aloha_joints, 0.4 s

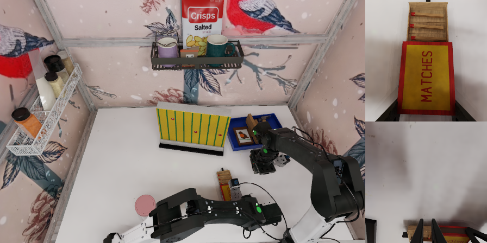R joints 10 97 66 -58 -3 91, 294 -245 74, 1 6 -100, -99 -15 -2, 12. L joints -80 135 103 -54 -36 -87, 176 -136 26, 58 4 -81, 13 -99 4, 64. Camera -121 64 888, 65 0 -76, -2 -100 -1
[-1.397, 2.364, 1.803, -0.939, -0.621, -1.521, 0.67, 0.176, 1.697, 1.157, -1.006, -0.046, 1.591, 0.12]

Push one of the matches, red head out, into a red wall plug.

[-1.405, 2.395, 1.803, -0.982, -0.672, -1.543, 0.88, 0.189, 1.676, 1.154, -1.041, -0.078, 1.618, 0.11]
